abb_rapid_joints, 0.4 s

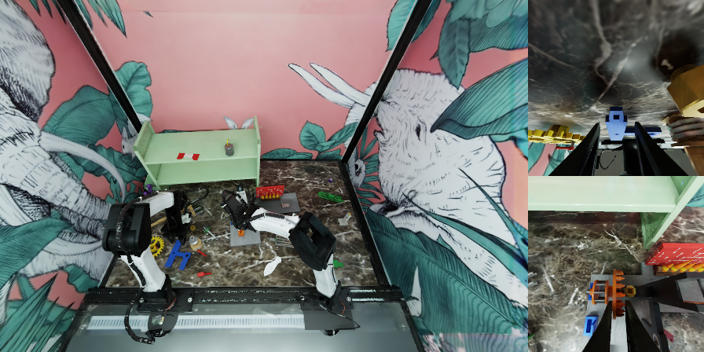R joints 53 113 78 -19 32 37, 362 34 96, 73 8 -68, 12 -99 0, 14. L joints 0 107 63 -69 -4 9, 221 316 20, -39 6 -92, -16 -99 0, 44. Camera -106 -46 891, 63 -2 -77, -1 -100 2
T_ROB_R: MoveAbsJ [53.3,113.0,78.3,-18.7,32.0,36.7], vmax, fine, tool0;
T_ROB_R: g_MoveTo 14.3;
T_ROB_L: MoveAbsJ [0.2,106.7,62.9,-68.8,-4.2,9.4], vmax, fine, tool0;
T_ROB_L: g_MoveTo 43.5;

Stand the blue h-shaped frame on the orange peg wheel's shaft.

T_ROB_R: g_MoveTo 0.0;
T_ROB_L: MoveAbsJ [0.6,106.8,62.4,-67.8,-4.2,9.6], vmax, fine, tool0;
T_ROB_L: g_MoveTo 44.0;
